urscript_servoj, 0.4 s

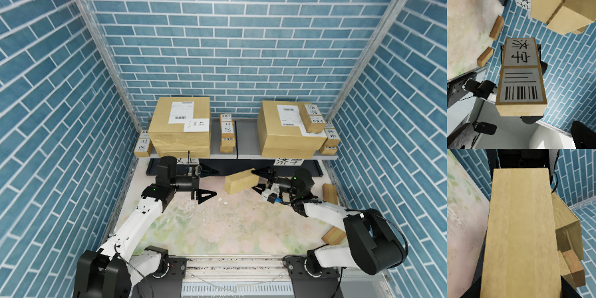R joints 18 81 30 52 -59 -65, 280 -63 232, 22 98 1, 42 -10 90, 62. L joints -12 65 43 -5 69 -88, 238 90 269, 10 -98 -16, 42 -10 90, 93. Camera -103 70 881, 64 -2 -77, -1 -100 2
servoj([0.3086, 1.4083, 0.5167, 0.9053, -1.0385, -1.1344]) # right
rq_move(88) # right
servoj([-0.2134, 1.1329, 0.7581, -0.0939, 1.2080, -1.5371]) # left
rq_move(3) # left

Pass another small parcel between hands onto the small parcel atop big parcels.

rq_move(198) # right
servoj([-0.3246, 0.9853, 0.7210, -0.1283, 0.8297, -1.6749]) # left
rq_move(0) # left
